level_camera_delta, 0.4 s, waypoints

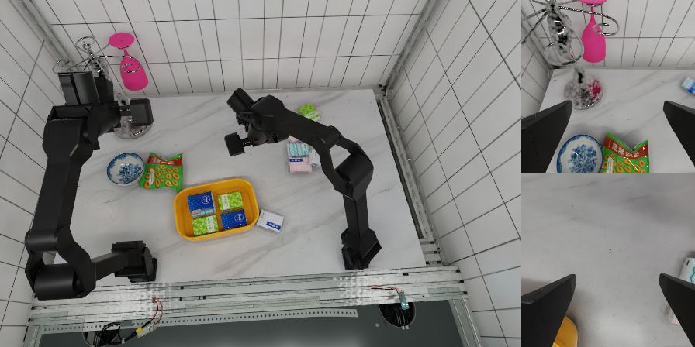R -14 789 520, -9 96 26, 94 0 35, 79. L -352 587 499, -6 62 79, 100 1 7, 86. Camera 893, 0 88 47, 100 0 0

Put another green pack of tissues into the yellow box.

R613501614501486499501 L500500500
